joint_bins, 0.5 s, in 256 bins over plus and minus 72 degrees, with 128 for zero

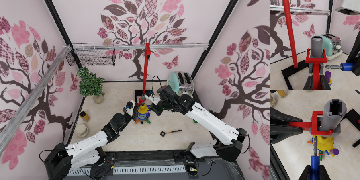R joints 45 79 85 -58 -6 -4, 239 -45 284, 37 51 -78, 78 -63 -4, 13. L joints -51 60 29 31 -11 -1, 257 39 280, 77 -64 1, -64 -77 0, 10. Camera -127 63 894, 65 -1 -76, -3 -100 -1

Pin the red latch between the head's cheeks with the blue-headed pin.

128 132 131 129 128 128 0 128 128 128 128 128 128 0
